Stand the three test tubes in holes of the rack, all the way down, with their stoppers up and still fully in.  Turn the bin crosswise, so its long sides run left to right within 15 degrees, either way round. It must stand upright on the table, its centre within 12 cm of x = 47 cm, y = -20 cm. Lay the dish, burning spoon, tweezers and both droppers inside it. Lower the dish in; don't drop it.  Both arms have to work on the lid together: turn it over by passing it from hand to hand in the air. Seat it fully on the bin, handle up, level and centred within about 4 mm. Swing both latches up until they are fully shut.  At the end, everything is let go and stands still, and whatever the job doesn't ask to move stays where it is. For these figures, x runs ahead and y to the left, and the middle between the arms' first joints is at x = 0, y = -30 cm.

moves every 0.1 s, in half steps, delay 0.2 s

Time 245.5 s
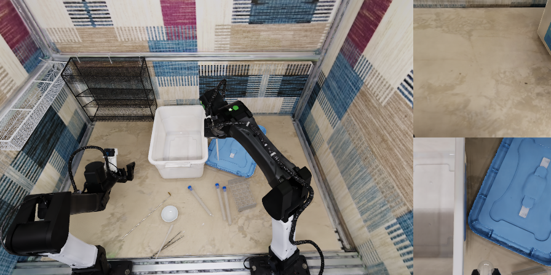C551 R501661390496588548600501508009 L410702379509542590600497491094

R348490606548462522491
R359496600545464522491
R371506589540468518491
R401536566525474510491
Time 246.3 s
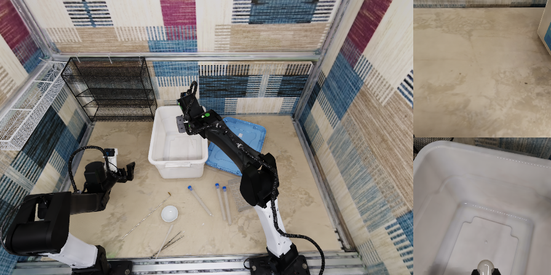C551 R470672412473573563593503536009 L410702379509542590600497491094

R475616511487496485491
R481622506486498481491
R490626504483498478491
R494626502485500476491
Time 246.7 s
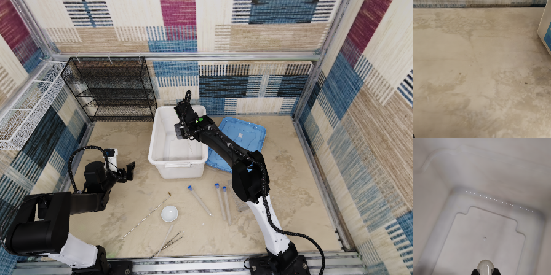C551 R468689414477579557593499538009 L410702379509542590600497491094

R496626501483500475491
R496614498486500478491
R496602498489500481491
R497584497492498485491
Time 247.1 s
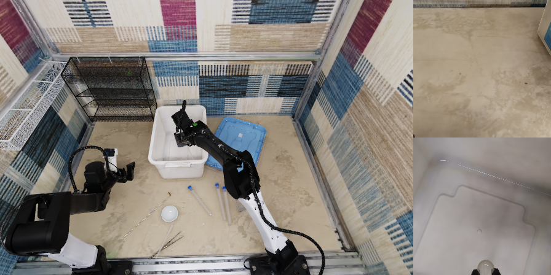C551 R468705415485585550592494538009 L410702379509542590600497491094

R494568500498498491491
R494550500
R494540502
R494538502
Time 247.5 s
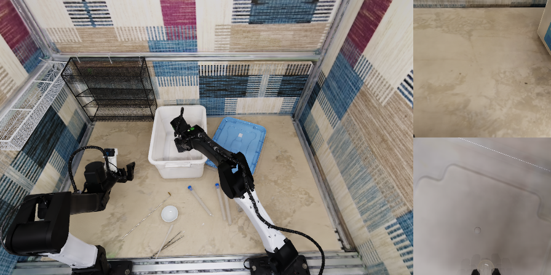C551 R468718415490589545592490539009 L410702379509542590600497491094

R494534500
R494534500502500496514
R496534498500500494513
R497536497499500496511
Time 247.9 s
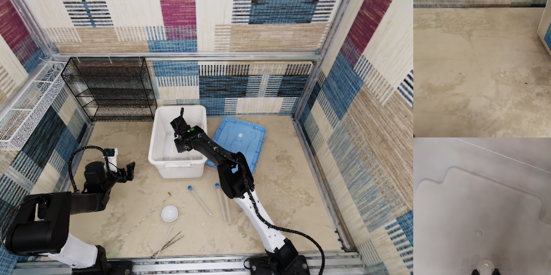C551 R467718415490588546591490539010 L410702379509542590600497491094

R497536497
R496536495
R496536495
R496536495
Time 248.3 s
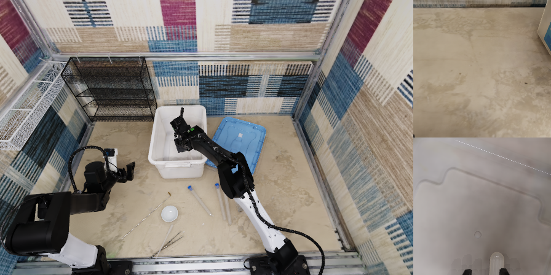C551 R467718415490588547592490539021 L410702379509542590600497491094

R496536495
R496536495
R496536495
R495536497
R496536495
R497532497
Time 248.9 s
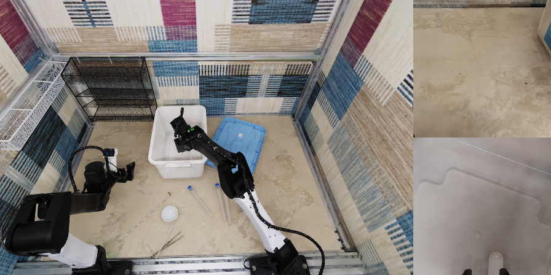C551 R467718416490588547592490539021 L410702379509542590600497491094

R496524498
R495522497
R496522498
R496520498
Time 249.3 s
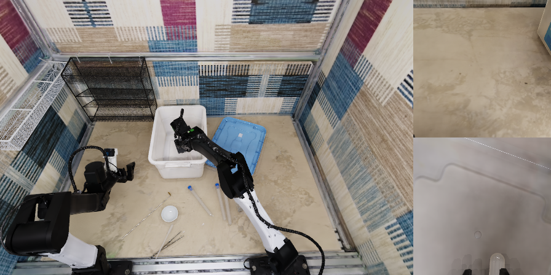C551 R468720415490588546591490539021 L410702379509542590600497491094

R496522498
R496522498
R496522498
R496522498
R496520498
R496520495
R497516497
R497514497
R497514497
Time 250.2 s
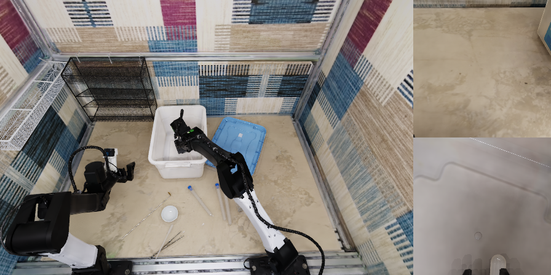C551 R467721415491588546591489539021 L410702379509542590600497491094

R497516497
R497516497
R497516497
R497516497
R497516497
R498500494
R499486490496500501500
R501452486491500502500
R501420480487500506500
R502384475493502514500
R508384461495504515500
R519386446496508514500
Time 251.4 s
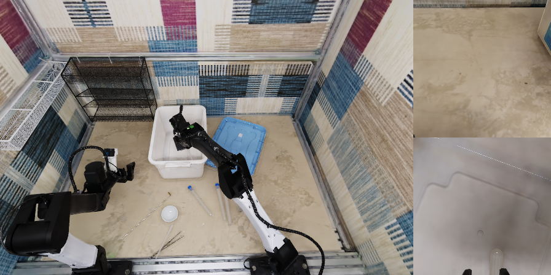C551 R466712416488588546591491540021 L410702379509542590600497491094

R515350453508510522500
R509318458519512528500 L500486500497500500495
R502306463525512531500 L500472500496500501495
R517330474522514528500 L500432500490498501484
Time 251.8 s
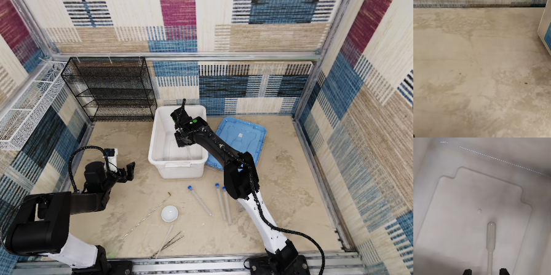C551 R470699409487589544593495537021 L410702379509543590600497491093

R541364480516516521500 L500390506490498504487
R580416488504520510500 L501370504483496504479
R610448495495524504500 L505382496471496504485
R640472500487528498500 L516424491456494504484
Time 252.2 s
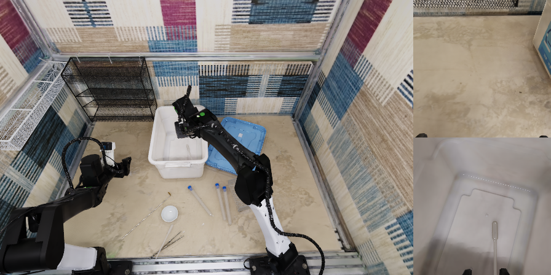C551 R471676405479582553594502533021 L410690380509544590600496491073

R654480501483528496500 L528454489447492504491
R652486492480528496500 L546482495440492504492
R644492483478526496500 L554504504437490504500
R636504474476526497500 L562526513434486507500
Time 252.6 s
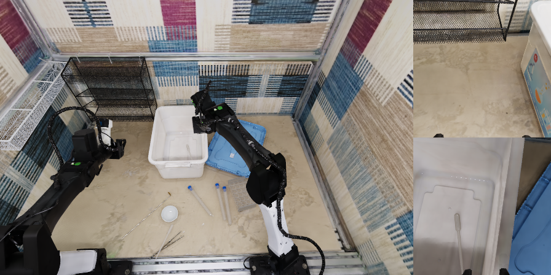C551 R493674408489586550598501519021 L415669385509552585600498491053

R630516469476526497500 L567534516434484507500
R623532462475530498500 L570532516436482508500
R618540458474532501500 L567528516438482509500
R609550455474536504500 L556524507443482510500
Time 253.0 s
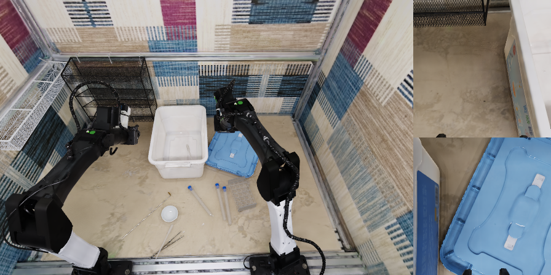C551 R513677408499591542600498507021 L427667391507571570600497492051

R605558453476540505500 L544524499447482509500
R602564453478542506500 L525524483454484511500
R599564456480542507500 L513522473461488510500
R588562473487536506500 L498522464467490510500
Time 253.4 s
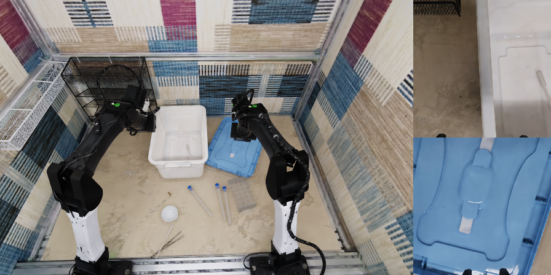C551 R535691402509597525599495487021 L442668401504586551600497497051

R579558490494528505500 L494516466474492510500
R558552503500516506500 L489514470481494509500
R543552510502508506500 L489514472485496508500
R529546512502504506500 L490512477488496508500
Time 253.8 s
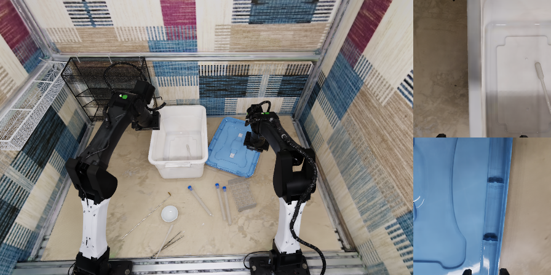C551 R551704397512598513595492470021 L444669401501591542600498501051

R519542510 L491510481491496508500
R510534505 L491510484492496507500
R506526500 L494508487494498505500
R503520495 L494508487494498505500
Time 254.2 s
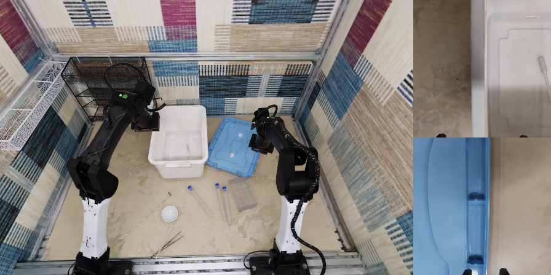C551 R556709400511598516594494466021 L444670399500592539600499501051

R502518490494498502500 L494508487494498505500
R502518487494498502500 L494508487494498505500
R501516489494500502500 L492508488494498505500
R502516487493500504500 L494508487494498505500
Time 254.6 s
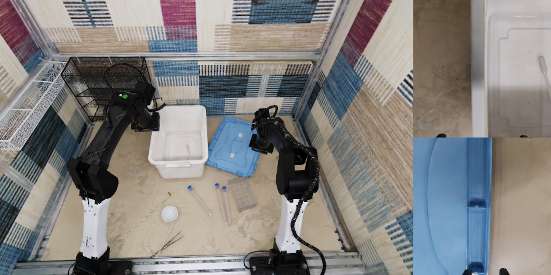C551 R557710401511598517594495467021 L444670399500592539600499501051

R501514489494500502500 L494508487494498505500
R501514489494500502500 L494508487494498505500
R501514489494500502500 L494508487494498505500
R502514487494500502500 L494508487494498505500
R501514489494500502500 L495508488494498505500
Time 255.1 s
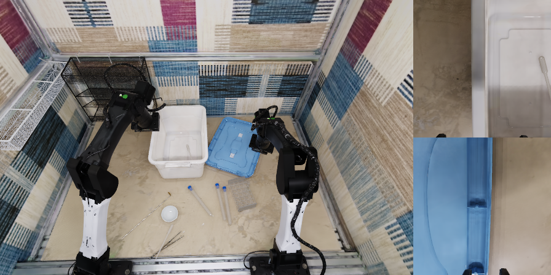C551 R557710401511598517594495467021 L444670399500592539600499502051

R502514490494500502500 L496504493
R502510490494500502500 L496502495
R502512490494500502500
R502510490
